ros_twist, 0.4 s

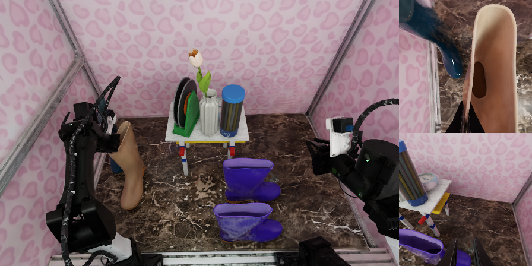R 229 -257 415, 92 19 -34, 20 -98 0, 21. L 356 391 257, 46 3 -89, -6 -100 -7, 5. Camera -119 55 892, 64 1 -77, -1 -100 -2

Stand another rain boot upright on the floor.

right_twist: {linear: {x: 0.000, y: 0.000, z: 0.000}, angular: {x: 0.00, y: 0.00, z: 0.00}}
right_gripper: {position: 0.022}
left_twist: {linear: {x: 0.007, y: 0.005, z: 0.026}, angular: {x: 0.01, y: -0.03, z: 0.01}}
left_gripper: {position: 0.000}
